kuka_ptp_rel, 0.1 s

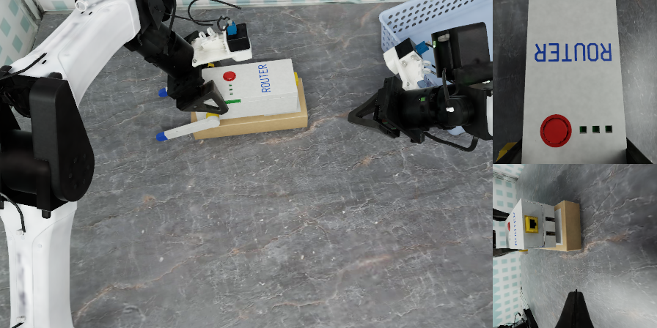R joints 14 113 68 -8 -41 33, 421 -91 82, 29 74 -61, 5 -65 -76, 0. L joints -10 137 121 -66 30 70, 473 137 85, 3 -51 -86, -99 -14 4, 72. Camera -1 5 713, 47 11 -88, 6 -99 -9

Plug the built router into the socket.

L: PTP_REL {A1 -0.10, A2 -0.07, A3 -0.25, A4 0.30, A5 -0.04, A6 -0.01}
L: GRIP(32.0)
